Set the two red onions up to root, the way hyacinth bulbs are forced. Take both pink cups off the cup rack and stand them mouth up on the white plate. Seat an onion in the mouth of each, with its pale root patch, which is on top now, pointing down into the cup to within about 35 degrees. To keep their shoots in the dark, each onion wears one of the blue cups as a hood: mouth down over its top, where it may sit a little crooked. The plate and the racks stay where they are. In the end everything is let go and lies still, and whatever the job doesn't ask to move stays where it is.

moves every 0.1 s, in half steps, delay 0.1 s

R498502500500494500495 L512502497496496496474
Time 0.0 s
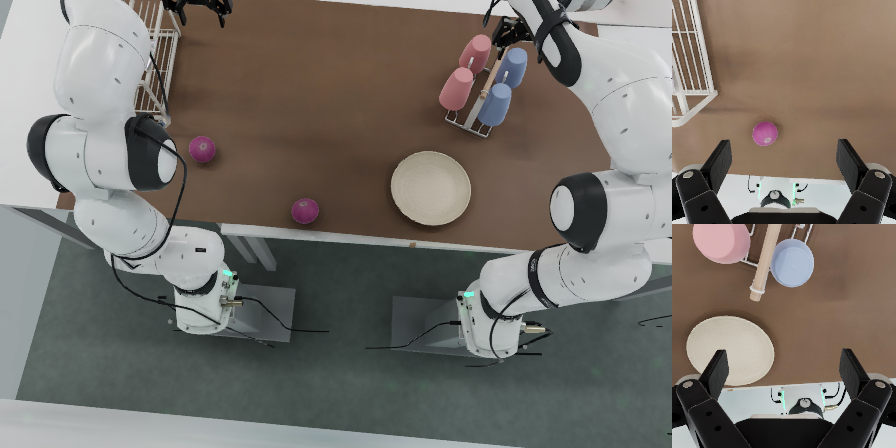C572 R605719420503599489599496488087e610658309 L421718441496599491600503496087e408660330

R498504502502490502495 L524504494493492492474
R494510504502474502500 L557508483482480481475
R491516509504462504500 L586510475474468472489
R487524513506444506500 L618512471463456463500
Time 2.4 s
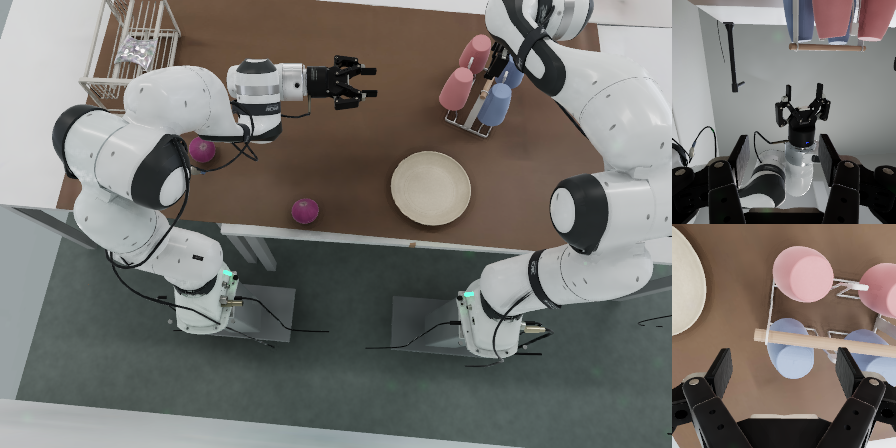C572 R595734429493600502531501595082e610658309 L525732415600501501499501600061e415661329

R499496492 L494488496502494500500
R498496494 L496488496502494500500
R498498496 L496490496502494500500
L496492494
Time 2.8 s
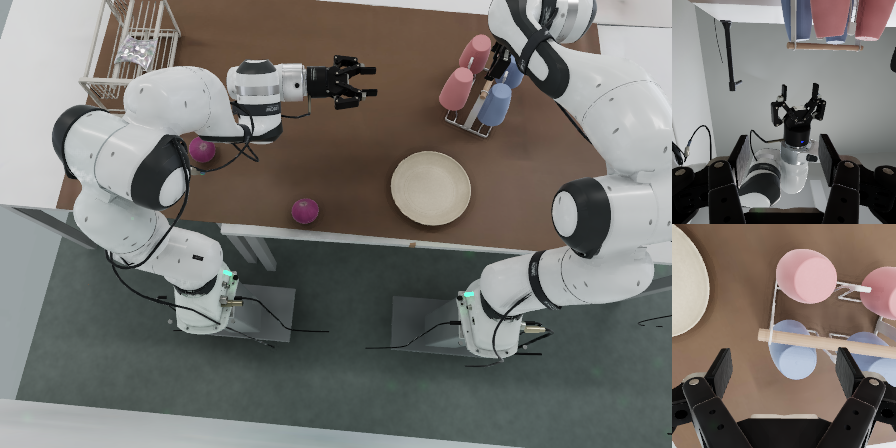C572 R595734428492600502530500595082e610657307 L525731416600500503497501600061e415660328

L497494492
L500498494
L502500496
hold
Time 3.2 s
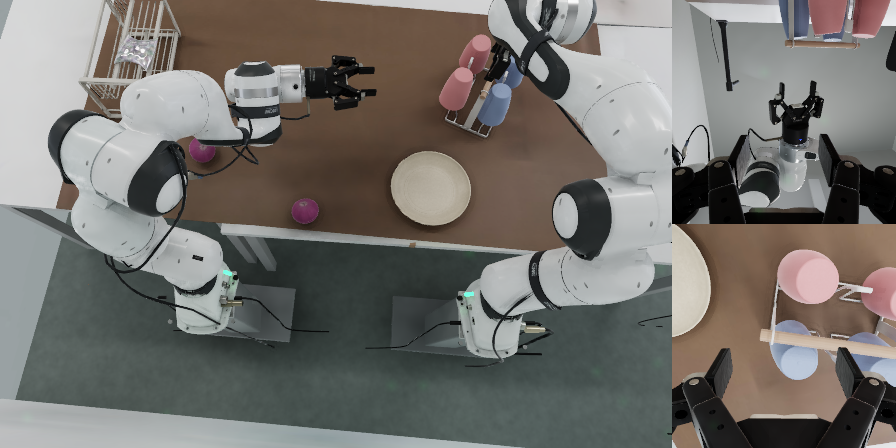C572 R595734428492600502530500595082e610657307 L524730415600500505495501600061e414660326

hold
L502502504
L502502504
L502502504
L502502504
L502502504
L502502504
L502502504
R495508508498498494500 L502502504
R489516513497494488500 L502502504
R472536526490486469500 L502502504
R459554541484478451500 L502500504
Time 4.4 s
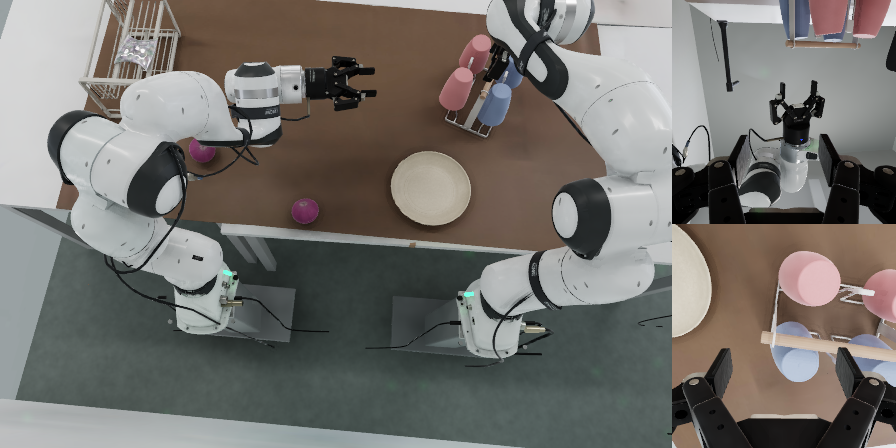C572 R594734427492600502530501596082e610657307 L525730414600500505495500600061e414660325

R440572557479472433500 L502500504
R429584570474468424500 L502498504
R438584575474472426500
R450578574477476432500
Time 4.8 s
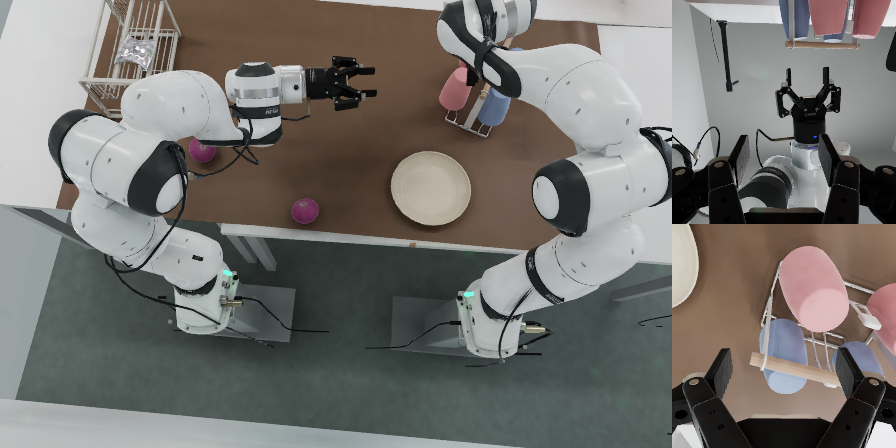C572 R585745431523597494512504599082e603662321 L525731415600500505495501600061e414660326

R477564566484484447500
R496548554489490457500
R519530537496496470500
R534518523500500480500
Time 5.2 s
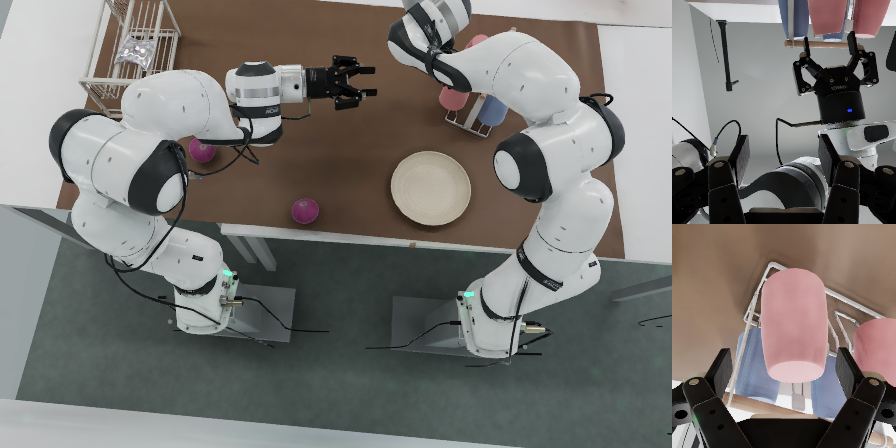C572 R578758438545589489502512599082e594671339 L525731415600500505495501600061e415660326

R541512513503502486500
R547510506505502490500
R546514504505502490500
R546520502505500492500
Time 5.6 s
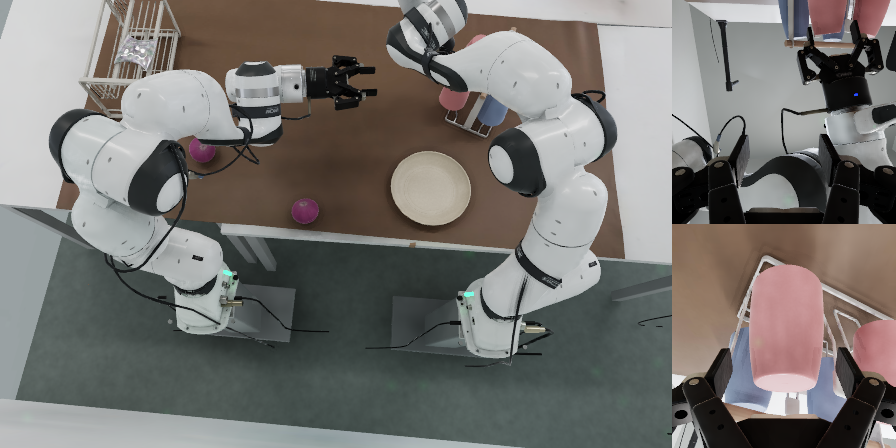C572 R581762440549586487502514599082e593673342 L525731415600500505495501600061e415660326

R538516501505500492500
R532508501505500492500
R524498502505500492500
R518492505507498491500
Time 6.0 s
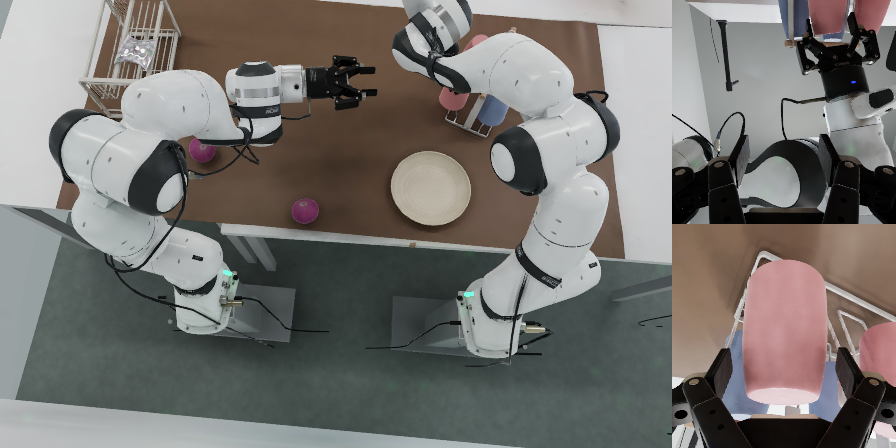C572 R585767440549586486503515599082e594673343 L525731415600500505495501600061e415660326

R516490505507498491500
R516490505507498491500
R516490503505498492500
R512492501506500494500
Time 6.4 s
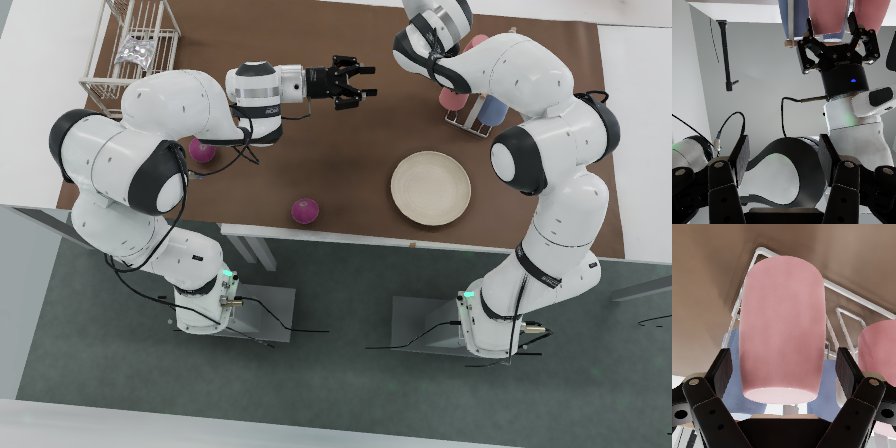C572 R587767440551585487502514599082e594673342 L525731415600500505495501600061e415660326

R506492498
R502494496
R500496496
hold
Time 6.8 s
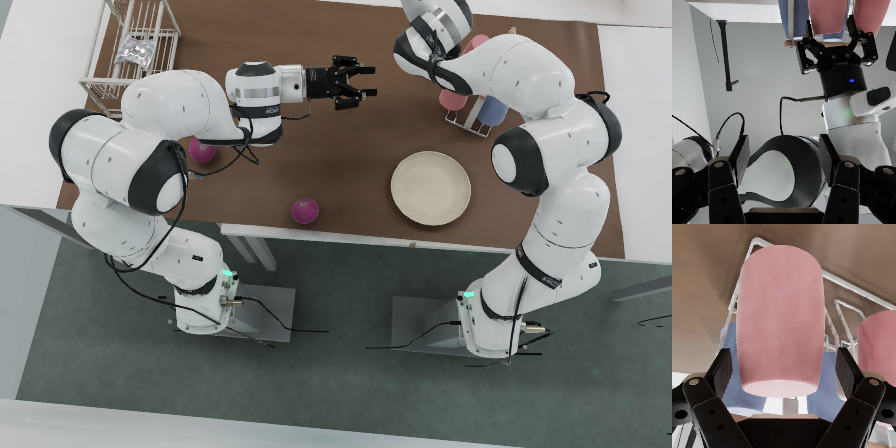C572 R588766440553584489502512599082e594673342 L525731415600500505495501600061e415660326

hold
hold
hold
hold
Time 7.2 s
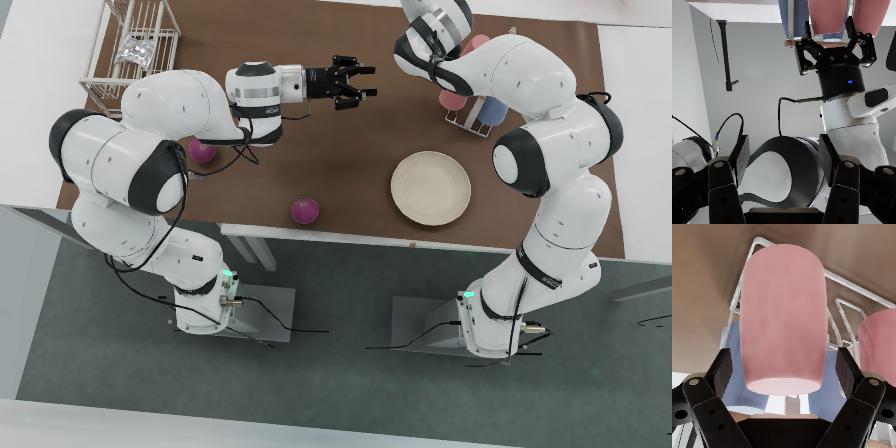C572 R588765440553584489502512599082e594672341 L525731415600500505495501600061e415660326

hold
hold
hold
R498500502500500500460
R498500502500500500460
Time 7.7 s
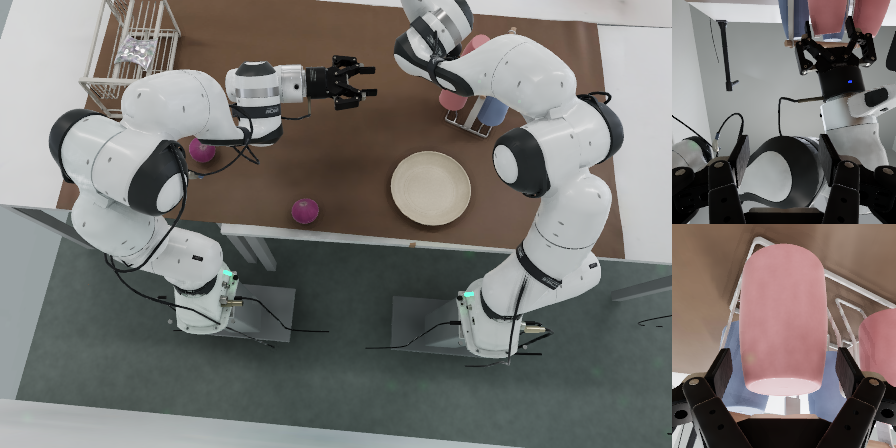C572 R588765440553584489502512599081e595672341 L525731415600500505495501600061e415660326

R498500502500500500460
R500500502500500500460
R500500502500500500460
R500500502500500500460
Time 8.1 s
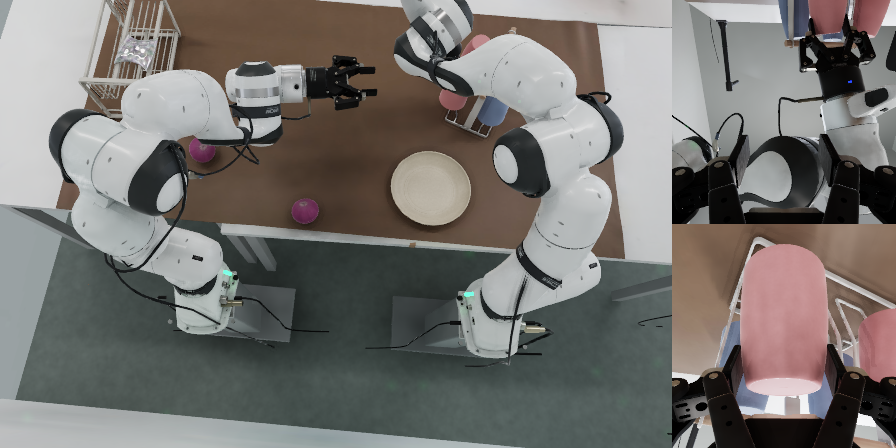C572 R588765440553584489502512599065e595672341 L525731415600500505495501600061e415660326

R500490504
R500478504
R501446508
R501414512
R503376514
R503352512
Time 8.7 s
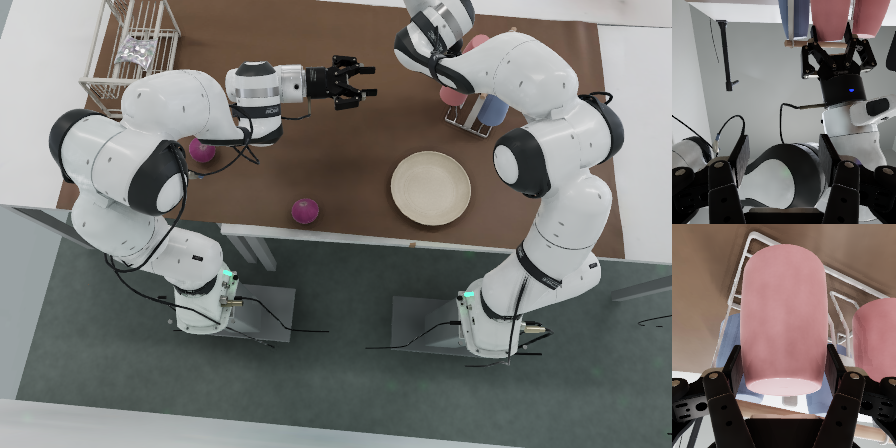C572 R588760442553585490503510599065e595672341 L525731415600500505495501600061e415660326

R499346508492500505490
R492350503491500509490
R475384490486506527490
R456416477481512544490
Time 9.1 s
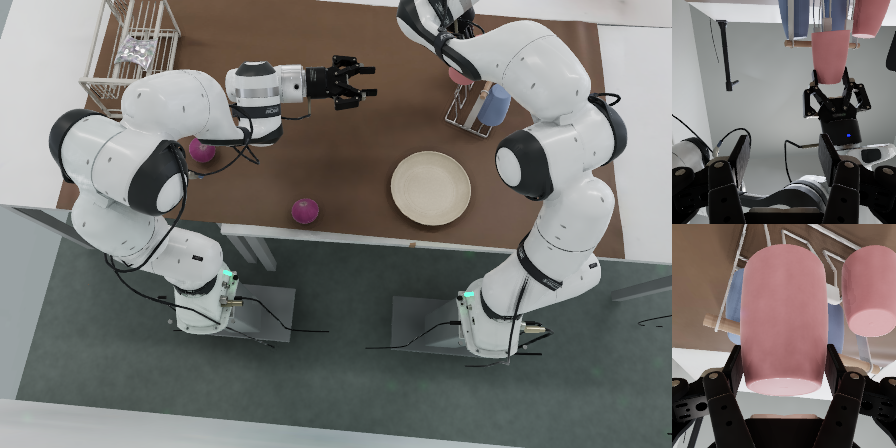C572 R588738443552585490505509599065e595671340 L525731415600500505495501600061e415660326

R439456467475520564490
R431480461472524576490
R427496462471526585490
R425502460469524587490
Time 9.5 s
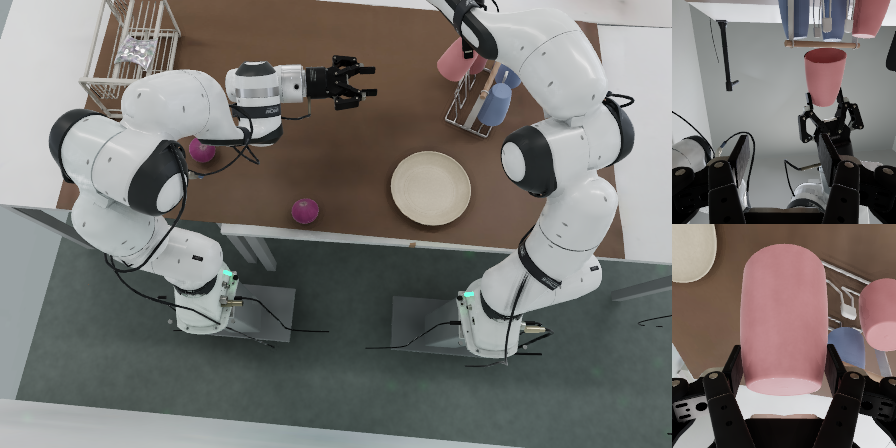C572 R581731438522595477513520597065e599671341 L525731415600500505495501600061e415660326

R420500458471524589490
R418500454471524589490
R418500448473524588490
R418498446475526588490
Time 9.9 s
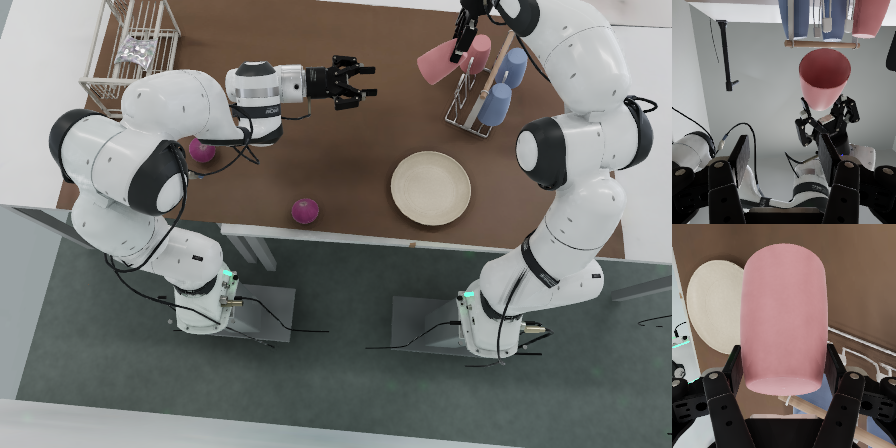C572 R570732434475590464515540590065e606671342 L525731415600500505495501600061e415660326

R418496446479526586490
R419492444481526584490
R418488448486524571490
R418486454489522561490
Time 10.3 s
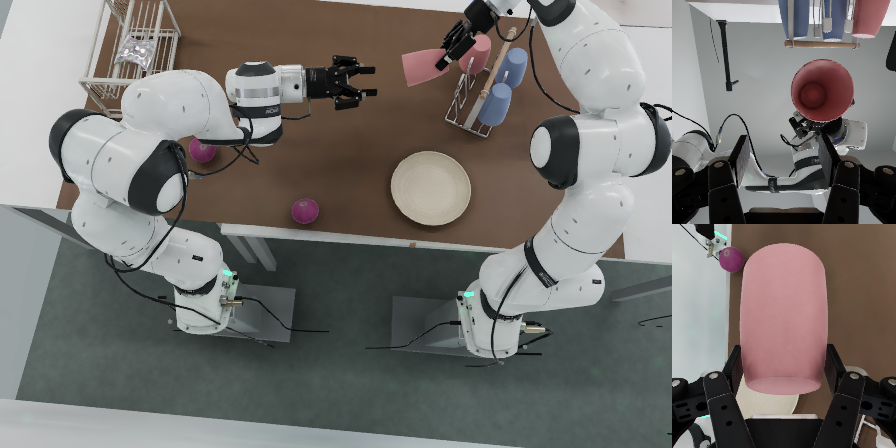C572 R560733428437566459507558581065e611669339 L525731415600500505495501600061e415660326

R417484466495516542490
R416480475500510530490
R421478484504506520490
R425474492505504516490
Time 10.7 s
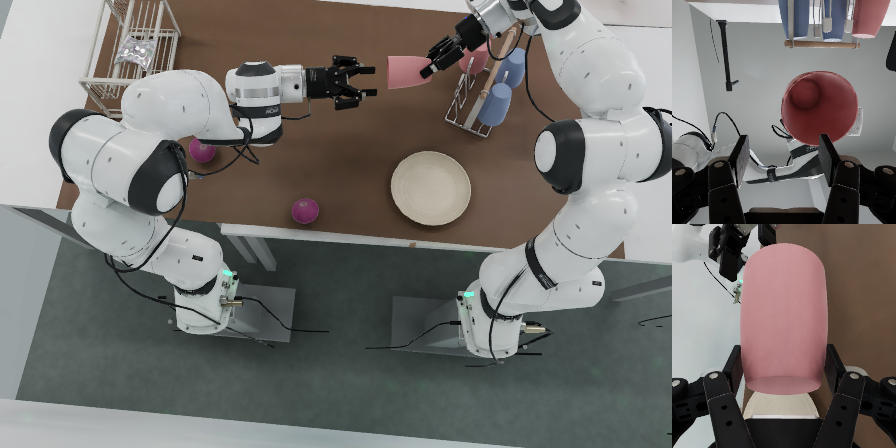C572 R549735424423550461502564577065e611668337 L525731415600500505495501600061e415660326

R442476497505504512490
R456476499505504510490
R472476500503504510490
R480476500503504510490
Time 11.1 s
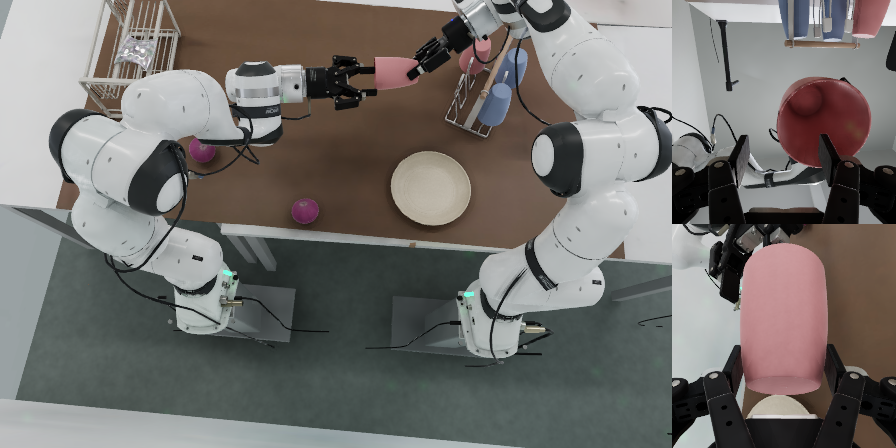C572 R542735423422549461501563578065e610667336 L525731415600500505495501600061e415660326

R484476501503506510490
R484476501503506510490
R486476501503506510490
R486476499503504510490
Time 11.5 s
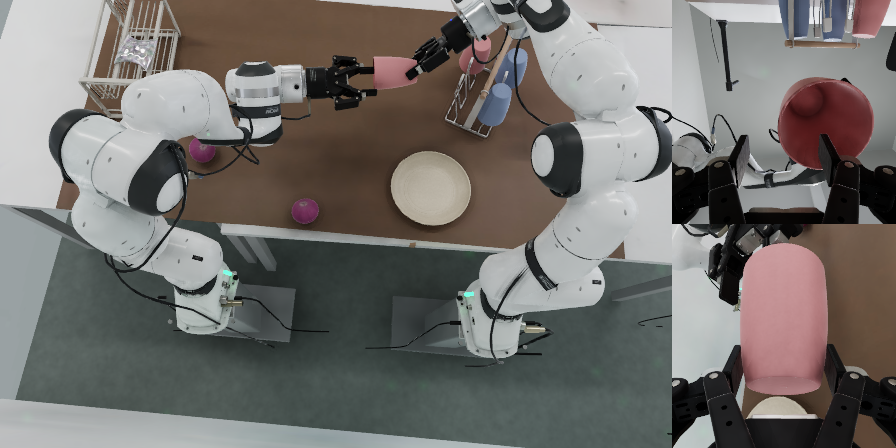C572 R541734423422549462501562578065e609667336 L525731415600500505495501600061e415660326

R490480497502502506490
R494488498
R498494498
hold
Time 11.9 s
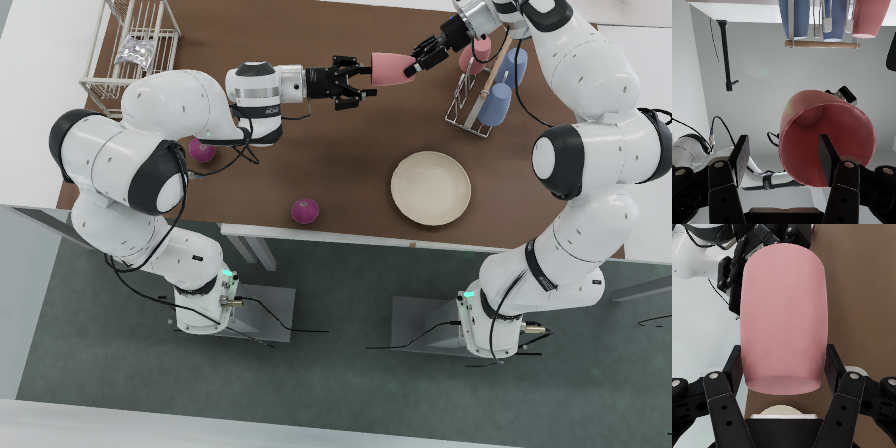C572 R540731423420547463500562578065e609666334 L525731415600500505495501600061e415660326

hold
R502504502
hold
hold
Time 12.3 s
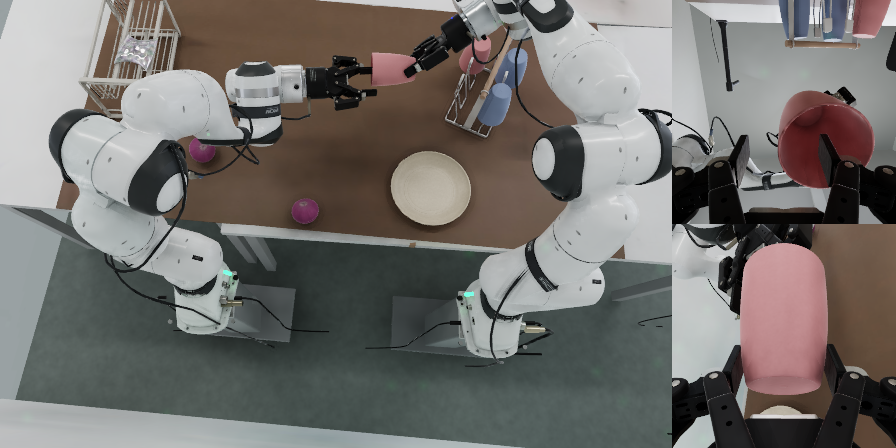C572 R540731423420547463500562579065e609666334 L525731415600500505495501600061e415660326

hold
hold
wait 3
L502500498500500498460
L504500498502500496460
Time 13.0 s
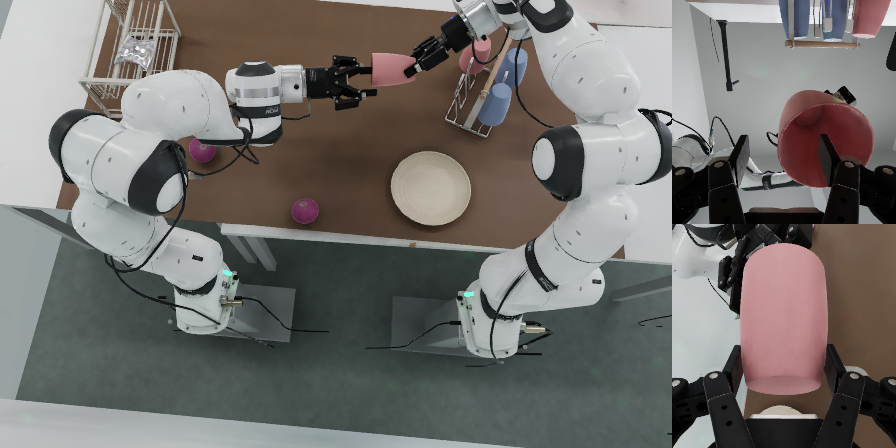C572 R540731423420547463500562579065e609666334 L525731415600500504496501600061e415660326

L506500498502500494460
L506500502502498494460
L508502503501498492468
L510502505501496492479
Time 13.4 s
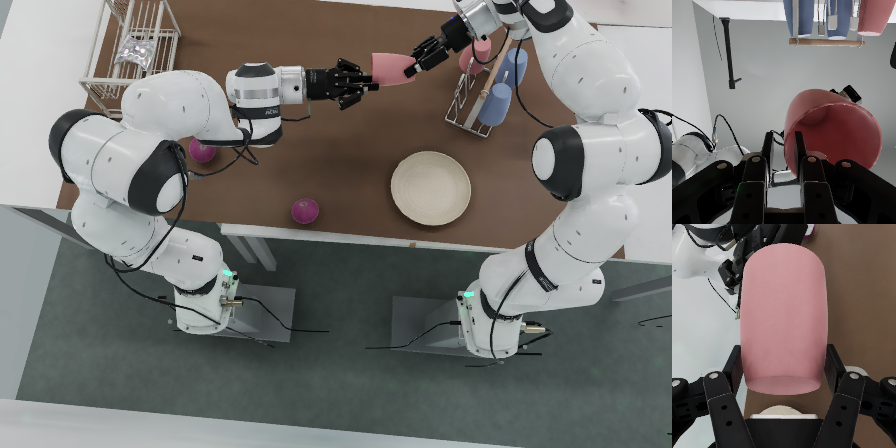C572 R540731423420547463500562579065e609666334 L525730413600499503497501600016e415660326

L509502507501496492488
R500500506 L511502507502496494493
R502500506 L511502507502496494494
R502500506 L511502507502496494494
R502500506 L511502507502496494494
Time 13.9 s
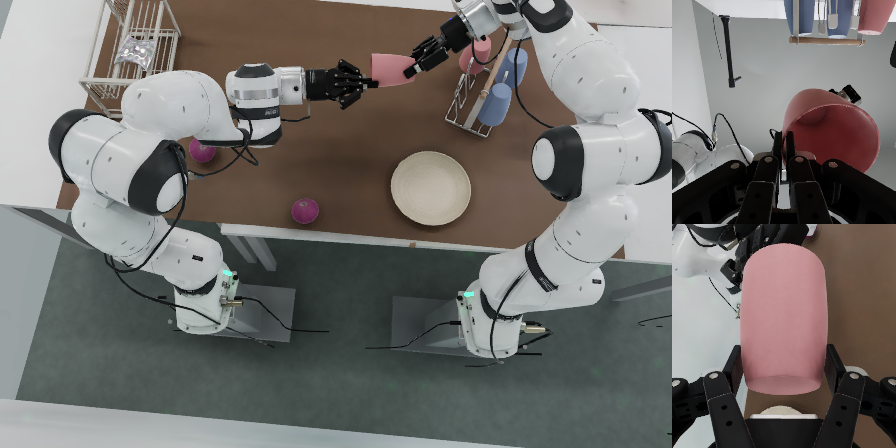C572 R540731422420547463499561579065e609666334 L525730413600498504496501600006e415660326

R500500506 L511502507502496494494
R500500506 L509502507
R498500504 L506500506
L506500504
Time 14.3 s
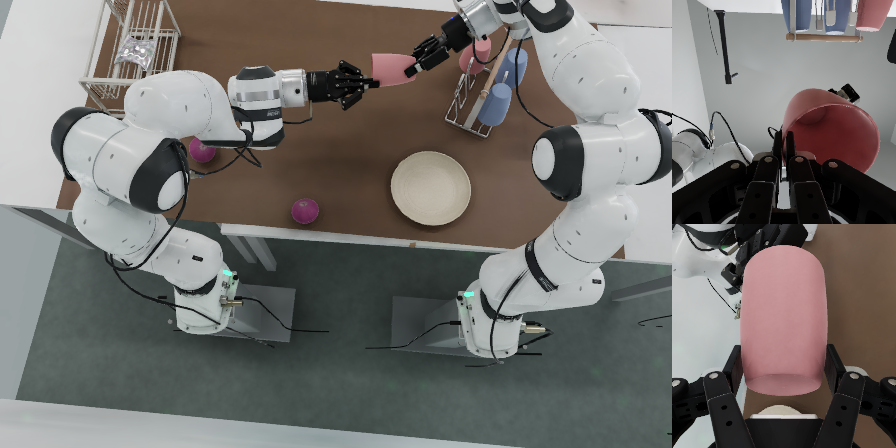C572 R540731423420547464500561579065e609666334 L526731414600495505495501600006e415660327

L504498504
L504498502
L504498502
L504498502
L504498502
L504498502
R496500498 L504498500
R496502498 L504498500
R496502496 L504498500
R496502496 L504498500
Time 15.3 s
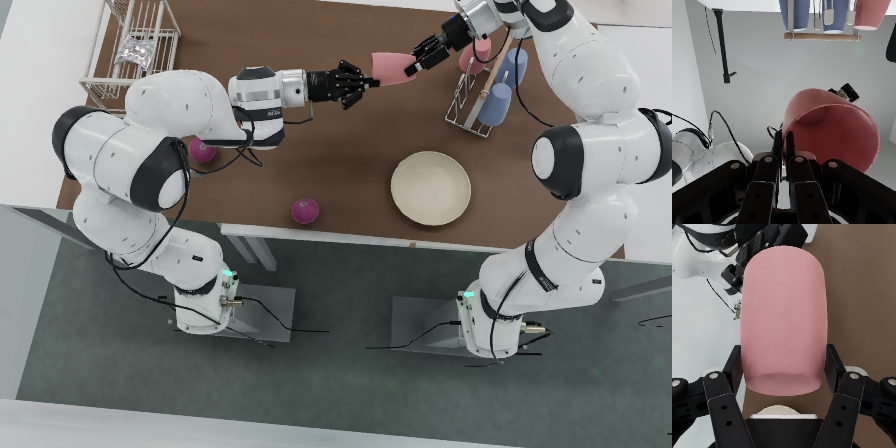C572 R540731424419547464500561579065e609666334 L526731415600495506494501600006e415660328

R496502496 L504498498
R496500496 L504498498
R498500496498500500518 L504498498
R498500496498500500518 L504498498
R498500496498500500518 L504498498
R500500498500500500511
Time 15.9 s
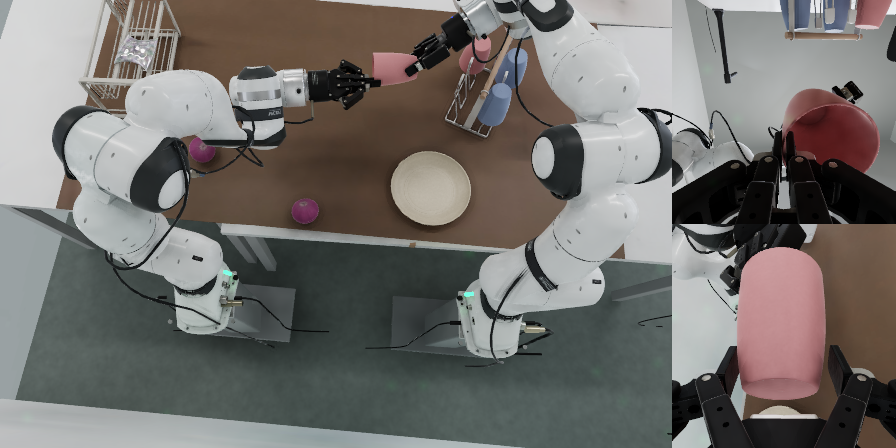C572 R540731423419547464500562579072e609667335 L526730414600495505495500600006e415660328

R514494505 L487508509
R525488510 L485508509
R552476522 L485508509
R577466532504502498500 L487508507
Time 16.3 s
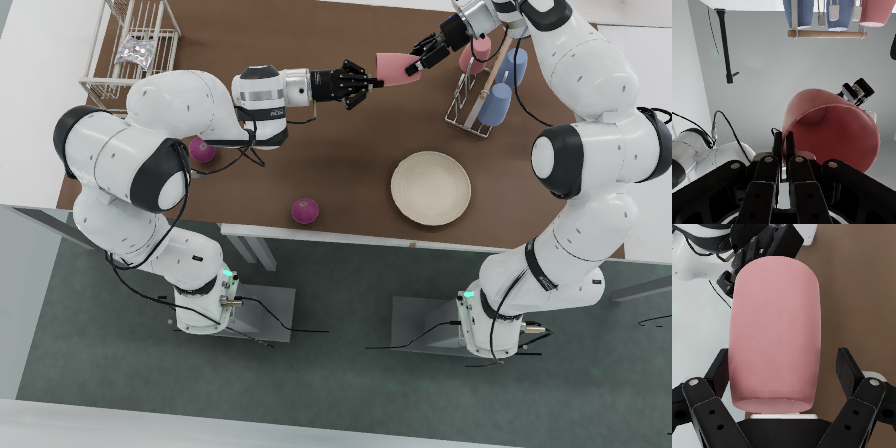C572 R540731424419546463500562578083e609667335 L528730414600495505495500600006e415660328

R602472548505506484500 L490510499502504506494
R619484559506508469500 L497510490507508509494
R624514572508514447500 L506518471518520521494
R621536581509520433500 L513524461528528530494
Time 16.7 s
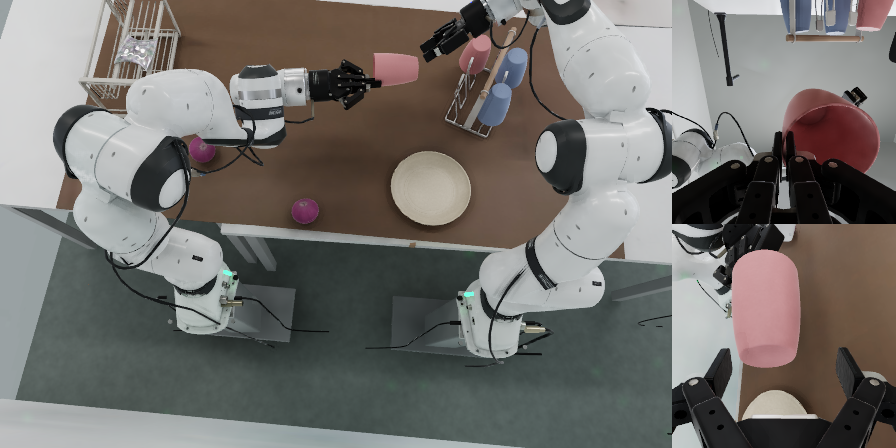C572 R553728432421554469510560579083e612668337 L527731414600497503497498600006e415661328

R616554591512526421500 L522528450539538539494
R612562598514528417500 L528532444548544544494
R610564600515528413500 L535534435552548550494
R614564601515528413500 L539536433554550552494
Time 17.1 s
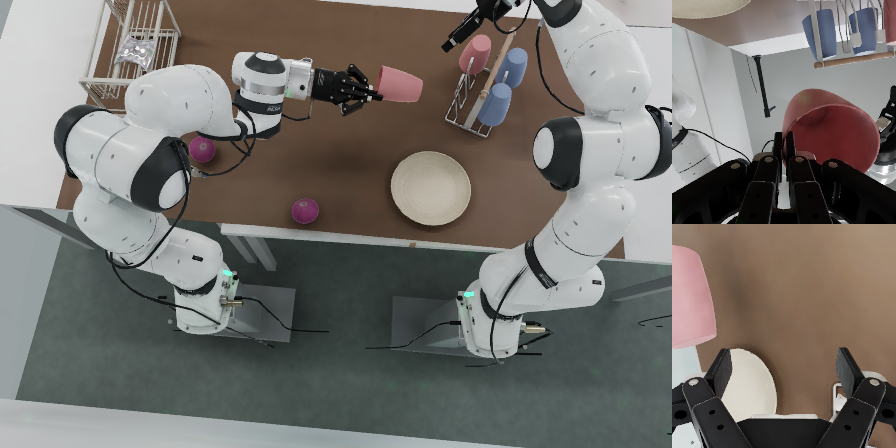C572 R568734443440578480538550578083e611669338 L528736408598514488514484598006e415661328

R616562601515530413500 L539536431554550552494
R618560603515530415500 L537536433552550552494
R612556594514526423500 L535536435552548552494
R603552584513522431500 L535538437550548552494
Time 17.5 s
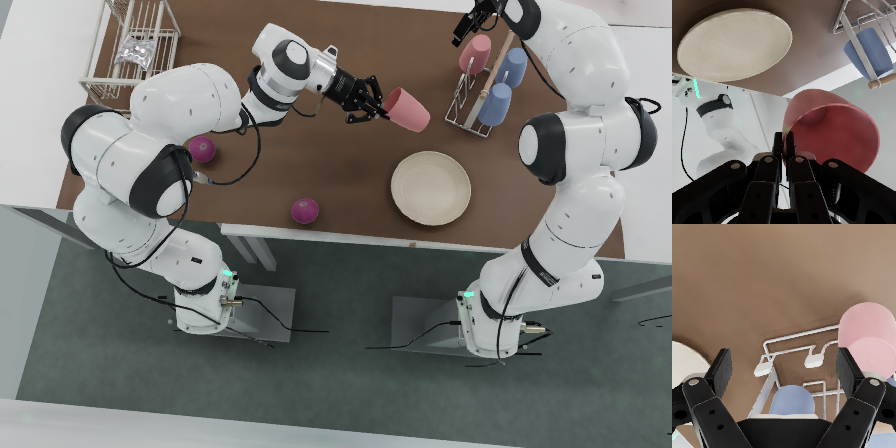C572 R585746459483598493570517570083e607673344 L533744396581550470550465579006e418661327

R587548565510516445500 L535538439550548550494
R576542550509512457500 L535538441550548550494
R563536531506506471500 L536540443550548550494
R553530516504502480500 L538542445550548550494
